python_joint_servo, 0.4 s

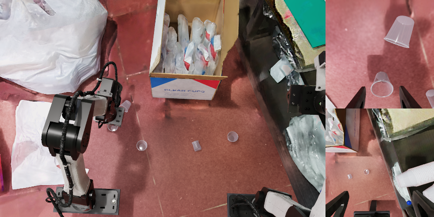R joints -13 77 97 -83 -5 -12, 276 -331 459, 45 -2 -89, -1 -100 2, 94. L joints -8 117 49 -17 0 0, 304 236 66, 8 -1 -100, -15 -99 0, 48. Camera -2 34 1211, 29 1 -96, 4 -100 0
right.servo_j([-0.232, 1.348, 1.698, -1.454, -0.087, -0.205])
right.gripper.move(0.094)
left.servo_j([-0.141, 2.041, 0.852, -0.296, 0.002, 0.006])
left.gripper.move(0.048)

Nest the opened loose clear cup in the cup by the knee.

left.servo_j([-0.143, 2.124, 0.847, -0.297, 0.004, 0.004])
left.gripper.move(0.054)
